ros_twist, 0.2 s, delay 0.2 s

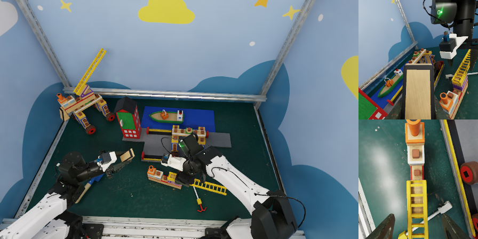R 212 -96 119, 10 38 -92, 97 -26 -1, 62. L 234 112 219, 48 -88 -8, -84 -43 -32, 31. Camera -115 -76 901, 62 -1 -78, 3 -100 3

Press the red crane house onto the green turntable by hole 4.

right_twist: {linear: {x: 0.000, y: 0.002, z: -0.001}, angular: {x: 0.00, y: 0.00, z: 0.00}}
right_gripper: {position: 0.062}
left_twist: {linear: {x: 0.000, y: 0.000, z: 0.000}, angular: {x: 0.00, y: 0.00, z: 0.00}}
left_gripper: {position: 0.000}
